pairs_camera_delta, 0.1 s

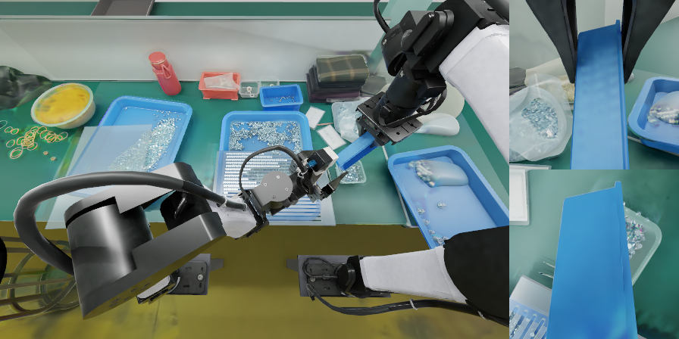R 267 -72 441, 15 36 92, 51 77 -38, 29. L 186 -15 452, 86 -48 18, 52 78 -37, 68. Camera 559, 0 -41 -91

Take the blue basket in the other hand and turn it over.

R: position x=+1 y=-1 z=+0 rotation rx=+0.0 ry=+0.4 rz=+0.0 grip=-29 | L: position x=+0 y=+0 z=+0 rotation rx=+0.0 ry=-0.1 rz=+0.0 grip=+1
